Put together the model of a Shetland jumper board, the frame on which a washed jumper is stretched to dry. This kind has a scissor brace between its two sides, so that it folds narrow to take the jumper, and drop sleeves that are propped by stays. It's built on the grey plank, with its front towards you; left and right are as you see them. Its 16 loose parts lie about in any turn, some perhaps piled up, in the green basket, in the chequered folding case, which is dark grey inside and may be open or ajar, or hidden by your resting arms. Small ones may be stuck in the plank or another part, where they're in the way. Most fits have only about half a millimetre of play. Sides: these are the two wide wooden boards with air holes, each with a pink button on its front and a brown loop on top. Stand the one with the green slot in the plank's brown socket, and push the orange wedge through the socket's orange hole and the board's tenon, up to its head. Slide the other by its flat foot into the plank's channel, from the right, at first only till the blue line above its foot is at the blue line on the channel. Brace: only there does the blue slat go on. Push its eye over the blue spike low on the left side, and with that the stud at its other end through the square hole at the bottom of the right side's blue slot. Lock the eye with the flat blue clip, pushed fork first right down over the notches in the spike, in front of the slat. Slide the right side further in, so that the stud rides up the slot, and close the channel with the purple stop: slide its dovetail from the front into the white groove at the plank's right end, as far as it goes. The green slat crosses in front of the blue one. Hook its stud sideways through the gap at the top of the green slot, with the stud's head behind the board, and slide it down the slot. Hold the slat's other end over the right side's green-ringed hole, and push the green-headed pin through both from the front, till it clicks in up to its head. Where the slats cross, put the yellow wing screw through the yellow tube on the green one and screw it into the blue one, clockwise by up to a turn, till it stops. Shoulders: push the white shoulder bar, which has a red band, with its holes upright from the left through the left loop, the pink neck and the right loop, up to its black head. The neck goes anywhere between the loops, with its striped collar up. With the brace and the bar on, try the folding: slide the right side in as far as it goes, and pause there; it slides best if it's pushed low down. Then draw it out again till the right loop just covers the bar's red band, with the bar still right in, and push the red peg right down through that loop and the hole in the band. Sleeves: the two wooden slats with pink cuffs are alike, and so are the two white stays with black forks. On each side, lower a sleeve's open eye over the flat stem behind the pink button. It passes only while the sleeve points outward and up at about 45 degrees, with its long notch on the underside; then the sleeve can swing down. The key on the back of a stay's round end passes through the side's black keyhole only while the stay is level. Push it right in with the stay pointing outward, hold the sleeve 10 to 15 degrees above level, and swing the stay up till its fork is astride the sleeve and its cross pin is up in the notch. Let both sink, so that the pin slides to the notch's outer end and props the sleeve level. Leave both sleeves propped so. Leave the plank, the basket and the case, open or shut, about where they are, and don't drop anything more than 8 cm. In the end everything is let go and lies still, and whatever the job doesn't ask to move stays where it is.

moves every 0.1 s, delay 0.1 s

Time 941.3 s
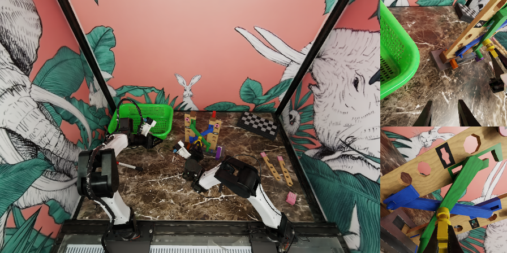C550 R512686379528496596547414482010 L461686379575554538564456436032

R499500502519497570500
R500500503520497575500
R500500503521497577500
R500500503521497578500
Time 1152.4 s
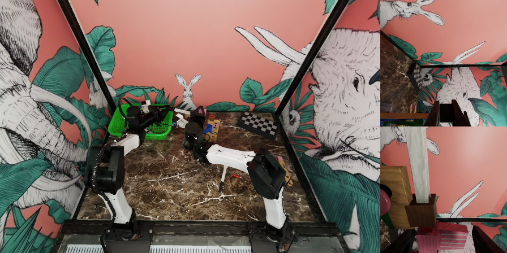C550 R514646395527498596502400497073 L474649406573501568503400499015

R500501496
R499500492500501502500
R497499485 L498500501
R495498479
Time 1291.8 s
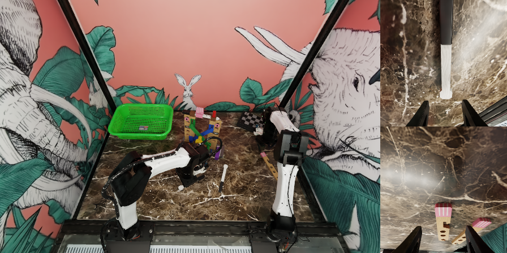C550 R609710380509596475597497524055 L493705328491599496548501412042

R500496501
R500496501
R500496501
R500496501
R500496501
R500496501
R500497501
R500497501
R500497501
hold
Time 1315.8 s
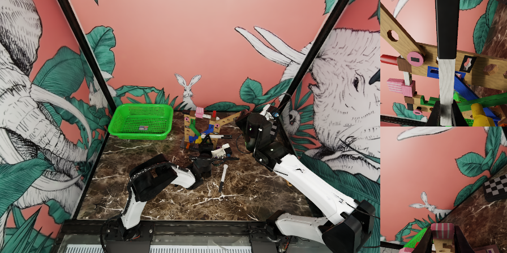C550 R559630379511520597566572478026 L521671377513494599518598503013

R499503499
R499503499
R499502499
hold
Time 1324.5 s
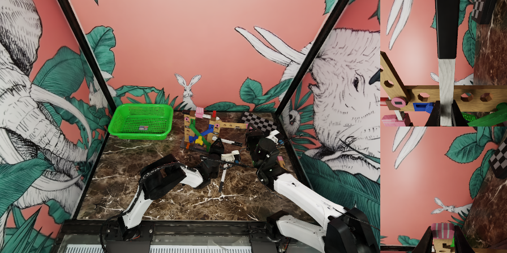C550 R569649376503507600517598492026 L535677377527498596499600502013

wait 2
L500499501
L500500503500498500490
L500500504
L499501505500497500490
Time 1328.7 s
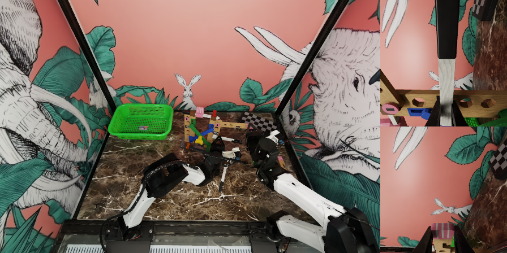C550 R569649376504507600517598492026 L536678381523499597499600501013

L502495503
L502495503
L501495503
L502496500
L502496497
L502497495500501500490
L502496495
L502494494
L502495495
L502494495
L502495495
L502495495
L502494495
L502495495
L502495495
L501495496
L500495497
L499495498
L499495498
L499495498
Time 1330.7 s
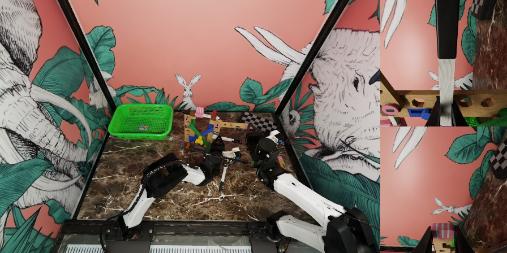C550 R569649376504507600517598492026 L536678380523500597498600500013

L499496499
L499497499
hold
hold
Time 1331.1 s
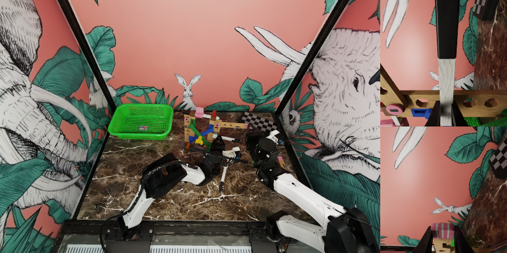C550 R569649376504507600517598492026 L536677380523500597499600501013

hold
hold
hold
hold
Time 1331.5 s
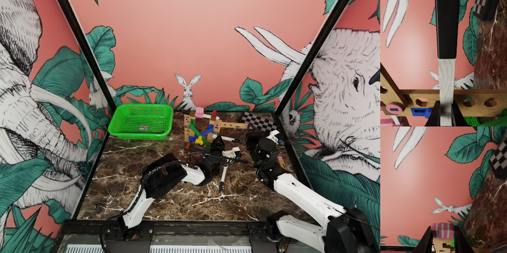C550 R569649376504507600517598492026 L536677380523499597499600501013

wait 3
L499501501
L498500502
L499500501500501500490
hold
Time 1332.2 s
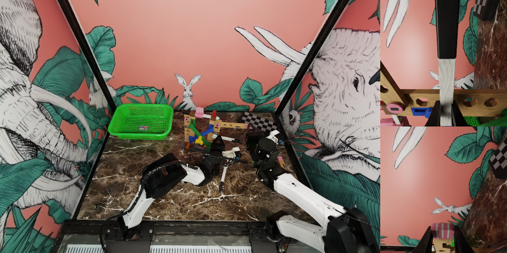C550 R569649376504507600517598492026 L536677380523499597499600501013

hold
L500498502
L500498502
L500498501
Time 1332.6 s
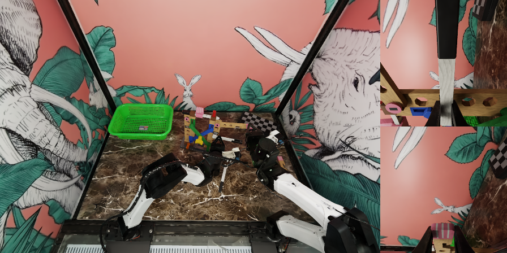C550 R569649376504508600517598492026 L536677380524499597499600501013

L500498500
hold
hold
hold
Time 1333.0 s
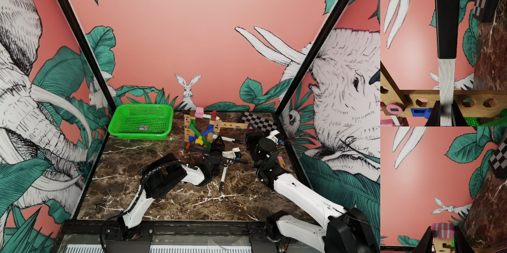C550 R569650376504508600517598492026 L536677380525499597499600501013

hold
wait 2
L500501501501501500490
L500501502
L500501503
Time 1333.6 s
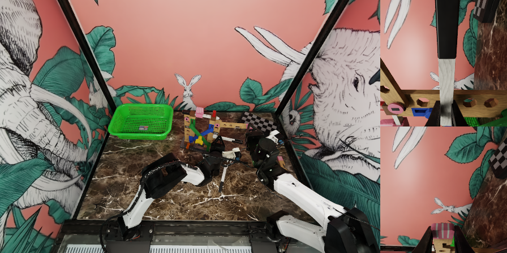C550 R569650376504508600517598492026 L536677380525498597500600502013

L500502505
L499503506
L500503506
L500503507
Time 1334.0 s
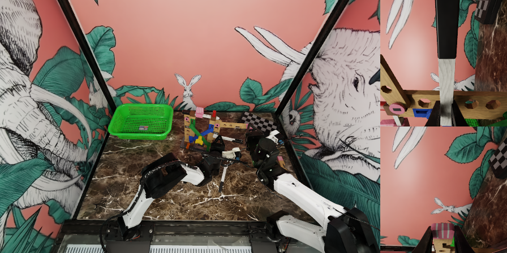C550 R569650376504508600517598492026 L536676380526498597501600502013

L501503508
L502503507
L502503507
L502503507
L502503507
L502503507
L501503507
L501503506
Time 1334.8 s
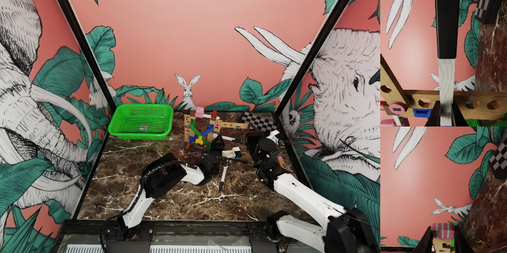C550 R569649376504507600517598492026 L536676380526498597501600502013

L501503506
L501503505
L501503505
L501503505
L501503505
L501503505
L501503505
L501504505
L501503504
L501503504
L501503504
L501501501
L502500498
L502500497
L501500496
L501500494
L500500492
L500500490
L499500488
L498500487
L497500488
L497500489
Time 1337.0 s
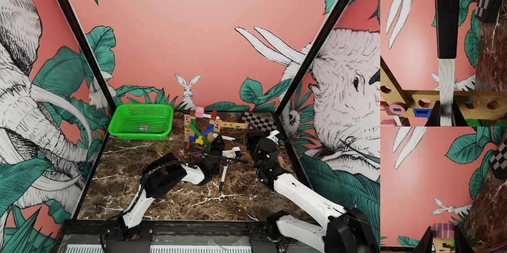C550 R569649376504507600517598492026 L536676381525498597500600502013

L497500490
L497500490
L497500490
L497500490
L498498491
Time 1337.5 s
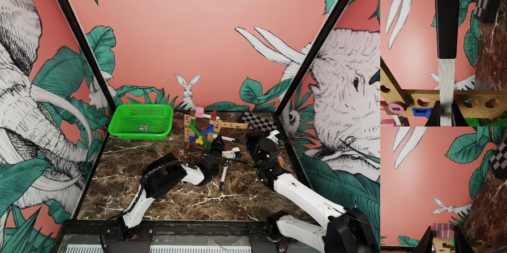C550 R569649376504507600517598492026 L536677380526498597499600502013

L498495495
L498494498
L497497500
hold
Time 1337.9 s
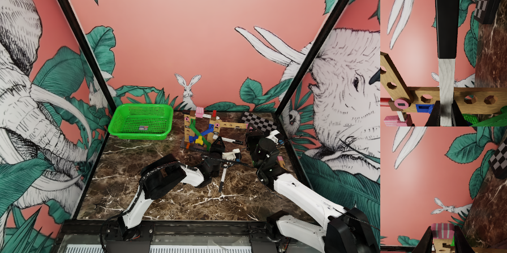C550 R569649376504507600517598492026 L536675378525497597500600503013

L499503500
L500502501
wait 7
L500504500
L499506500498500501490
L499506500
L499505500
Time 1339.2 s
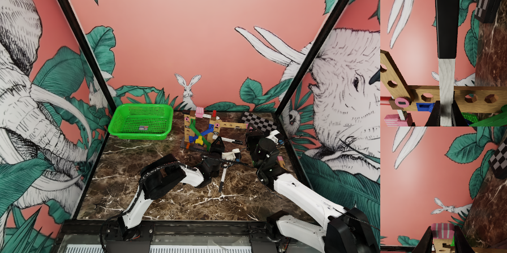C550 R569649376504508600517598492026 L536676378525498597500600502013

L499504500
L499503500
L500503500
L500502499
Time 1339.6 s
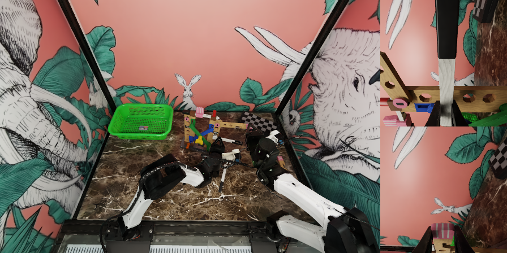C550 R569649376504508600517598492026 L536677378525499597499600502013

L500502499
hold
hold
hold
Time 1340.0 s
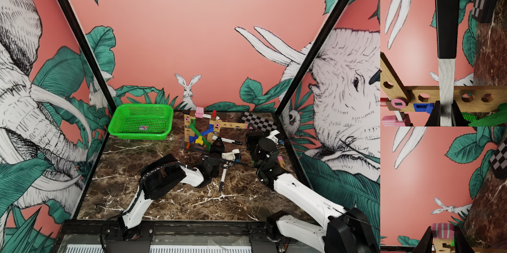C550 R569649376504508600517598492026 L536677378525499597499600501013

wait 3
L499499503
L498499505501499500490
L499499505
L500499506
L500499506
L500499507
L501499507
L502499506
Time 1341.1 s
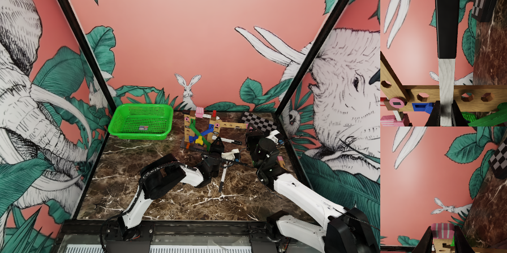C550 R569649376504508600517598492026 L535677378525500597499600501013

L503499506
L504499507
L504499507
L504501507
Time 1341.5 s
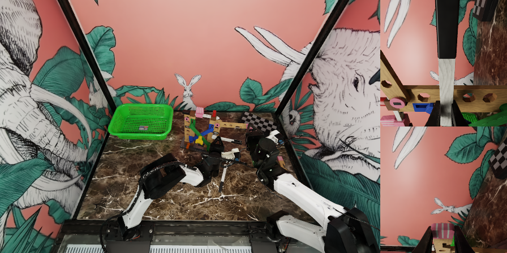C550 R569649376504508600517598492026 L535676379524499597500600501013

L504504505
L504505504
L504506503
L504507503
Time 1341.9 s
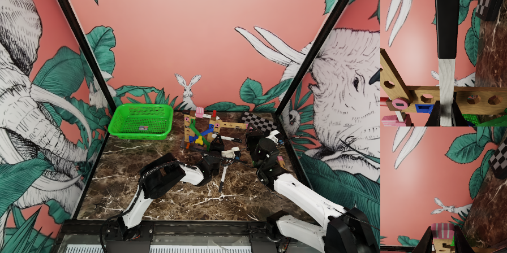C550 R569649376504508600517598492026 L535675380524498597501600502013

L504507503
L503508502
L502507501
L501504500
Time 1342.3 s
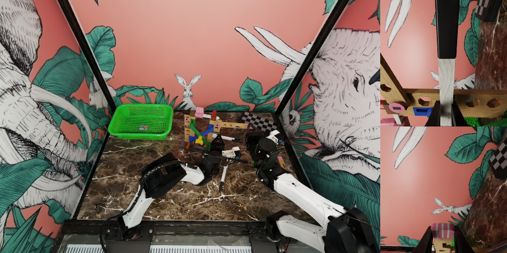C550 R569649376504508600517598492026 L536676380524498597500600502013

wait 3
L501500499
L502500498500501499490
L502500498
L502500498
L502500498
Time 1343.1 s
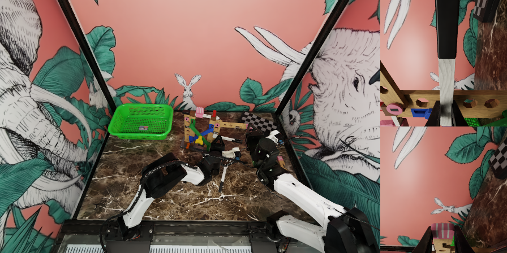C550 R569649376504508600517598492026 L536677380525499597499600502013

L501500498
L501500498
L501500498
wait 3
L499500501
L499500503
L500500503
L501500502
L501500503
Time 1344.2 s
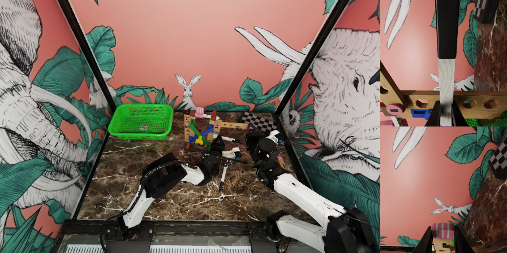C550 R569649376504508600517598492026 L536677380526499597500600501013

L501499504
L501498506
L501498507
L501498507
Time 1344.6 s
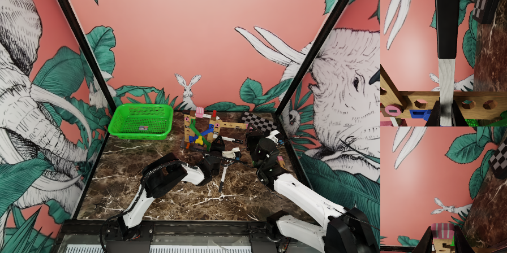C550 R569649376504508600517598492026 L537677381526499597500600501013

L500499505
L500500504
L500500503
L500500503
L500500503
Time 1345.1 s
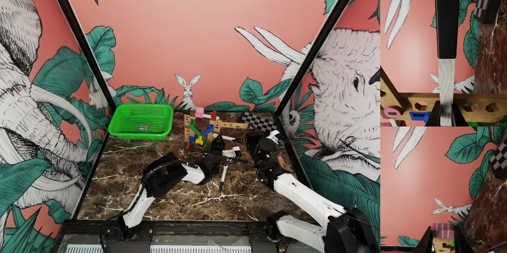C550 R569649376504508600517598492026 L537677382526498597500600502013

hold
hold
hold
hold
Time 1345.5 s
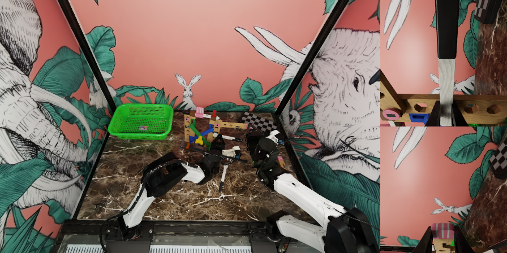C550 R569649376504508600517598492026 L537677382526498597500600502013

hold
L500500502
L500500504
L501500505
L501500506
L501500505
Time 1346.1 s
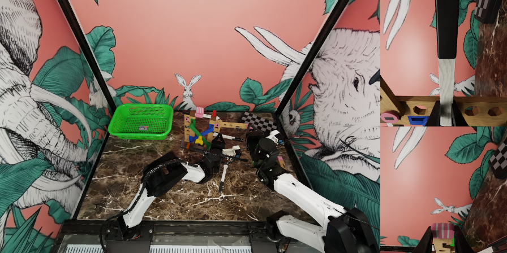C550 R569649376504508600517598492026 L537677383526498597500600502013

L501500505
L501500504
L501500504
L500500502
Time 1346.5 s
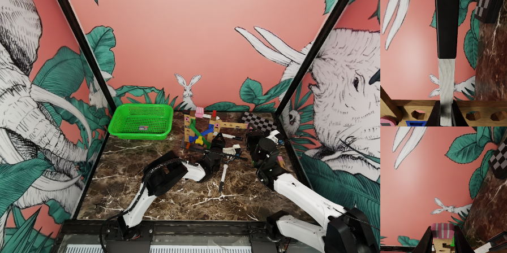C550 R569649376504507600517598492026 L538677385526499597500600501013

L500500502
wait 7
L500499501499500497490
L500498500498500494490
L500498500498500491490
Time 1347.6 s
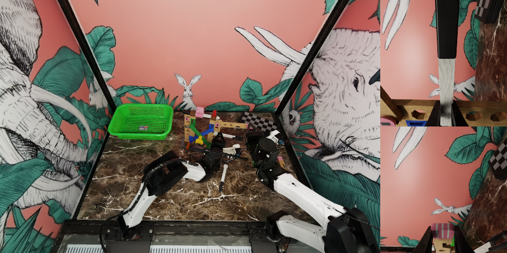C550 R569649376504507600517598492026 L538677385525499597502600501013

L500497500497500489490
L500497500497500488490
L499497501497500488490
L500498501497500491490
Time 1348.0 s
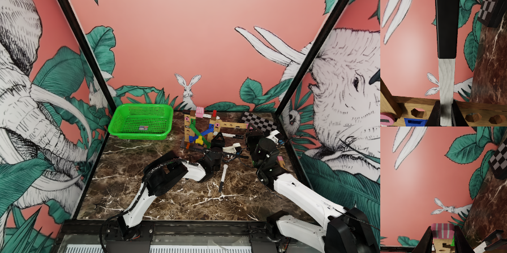C550 R569649376504507600517598492026 L538677385525498597511599499013

L500498500498500494490
L500499500498500497490
hold
hold
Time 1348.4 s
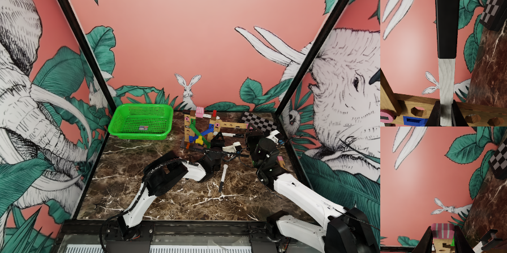C550 R569649376504507600517598492026 L538676385524498597516599498013

hold
L500498500498501494490
L500497499497501488490
L499496500495501483490
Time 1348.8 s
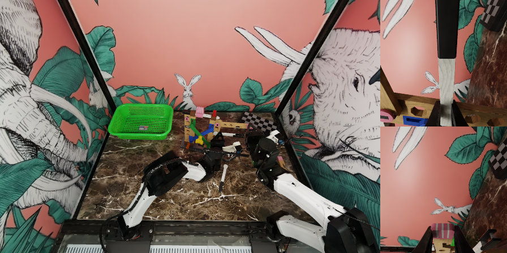C550 R569649376504507600517598492026 L538676385524498597518598498013

L498496501493501480490
L498496501492501479490
L498496501492502478490
L498497501493502482490
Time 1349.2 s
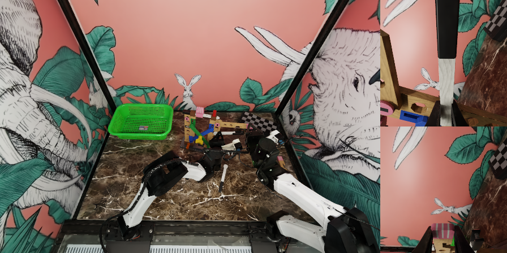C550 R569649376504507600517598492026 L538675385523497597537593494013

L498497501493502485490
L499499501495502491490
L499500501496502495490
L499500501497502498490
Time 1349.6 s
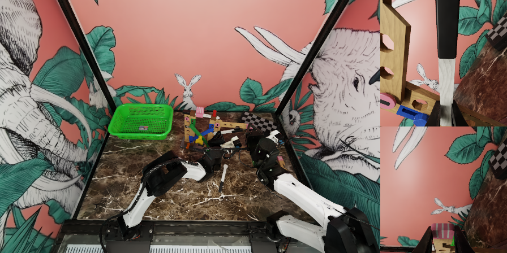C550 R569649376504507600517598492026 L538675385522498597550586491013

L499500501497502500490
L499500501497502500490
L499500501497502501490
R501500502500498500490 L499500501497502501490
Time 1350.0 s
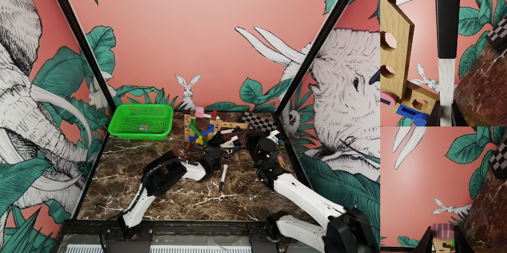C550 R569649376504507600517598492026 L538675385522498597552585490013

R501500504500496500490 L499500501498502501490
R500500503500496500490 L500501501498502501490
R499500502500497500490 L500500501498502501490
R498500501 L500500501498502502490
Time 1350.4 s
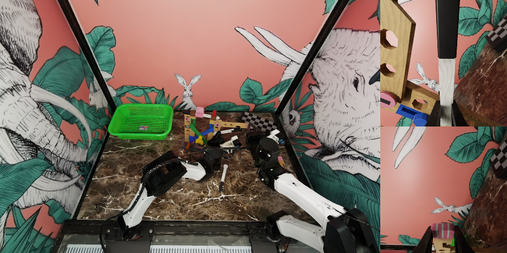C550 R569649376502507600517598492026 L538675385522498597552585490013

R498500501 L500500501498502501490
R498500501 L499500501498502502490
R498500501 L499500500498502502490
R498500501 L500500500498502502490
R498500501 L500500501498502501490
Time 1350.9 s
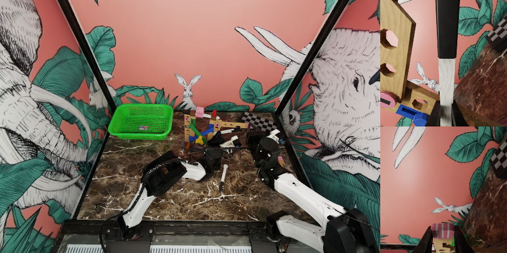C550 R569649377502507600517598492026 L538675385522498597552585490013

R498500501 L500500501498502501490
R498500500 L499501500498502502490
L499500500498502502490
L500501500498502502490
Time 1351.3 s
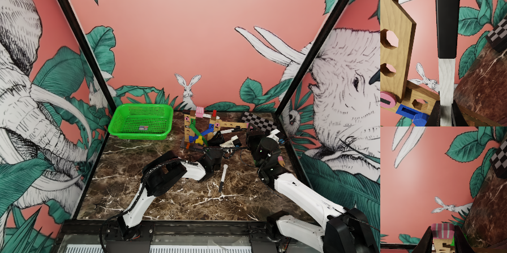C550 R569649377501507600517598493026 L538675385522498597552585490013

L500500499498502499490
L501499498499501497490
L501499499498501495490
L500499499498501494490
L499499500498501494490
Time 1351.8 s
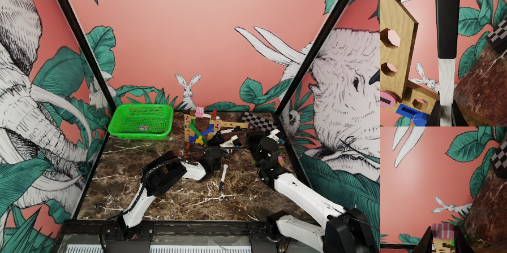C550 R569649377501507600517598493026 L538675385522498597554584490013

L498499500498501493490
L498499501498501493490
L498499501497501492490
L498499501498501493490
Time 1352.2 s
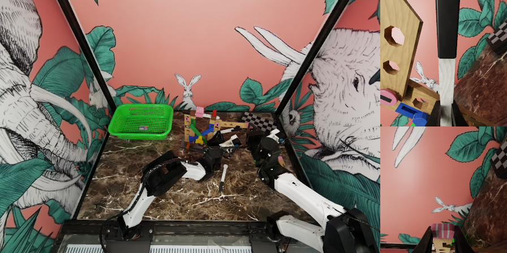C550 R569649377501507600518598493026 L538675385522498598556582489013

L498499500498501493490
L498499501498501494490
L498499500498501494490
L498499501498501494490
L498499500498501494490
L498499500498501494490
L498499500498501494490
L498499500498501494490
L498499500498501494490
L498499500498501494490
L498499500498501494490
L498499500498501494490
L500500499499501498490
L502500498501500503490
L502500498
L502500498
